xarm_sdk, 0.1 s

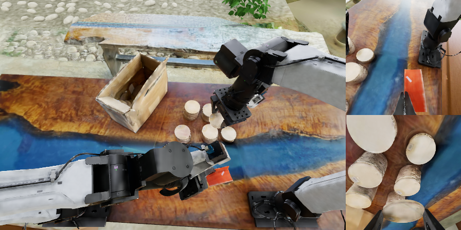R 241 -123 113, -7 17 -98, -93 -37 0, 54. L 76 -70 147, 12 -82 -56, -96 -24 15, 1. Camera 12 27 580, 46 0 -89, 0 -100 1
right.set_servo_cartesian([240.8, -122.5, 113.1, -180.0, 10.5, -68.6])
right.set_gripper_position(489)
left.set_servo_cartesian([76.5, -69.9, 146.9, 165.1, -54.9, -63.6])
left.set_gripper_position(10)

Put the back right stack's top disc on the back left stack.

right.set_servo_cartesian([264.9, -101.2, 114.5, -180.5, 10.5, -68.9])
right.set_gripper_position(389)
left.set_servo_cartesian([77.0, -67.8, 143.0, 164.2, -55.0, -61.8])
left.set_gripper_position(0)
